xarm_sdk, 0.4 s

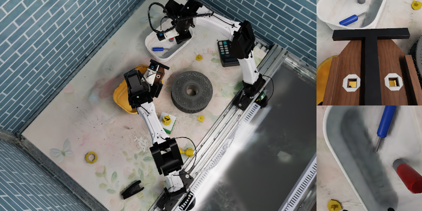R 426 -256 140, 12 9 -99, 85 -52 5, 36. L 387 -11 163, 18 -70 -69, -98 -21 -4, 84. Camera 72 344 1417, 17 -21 -96, -79 -62 0
right.set_servo_cartesian([426.3, -256.0, 139.9, 176.8, -8.0, 59.2])
right.set_gripper_position(325)
left.set_servo_cartesian([387.3, -10.9, 163.1, -176.7, -46.2, -80.0])
left.set_gripper_position(762)

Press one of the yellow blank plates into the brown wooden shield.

right.set_servo_cartesian([357.3, -289.3, 131.7, 178.3, -2.1, 68.5])
right.set_gripper_position(327)
left.set_servo_cartesian([387.6, -10.8, 163.0, -176.7, -46.2, -80.1])
left.set_gripper_position(387)
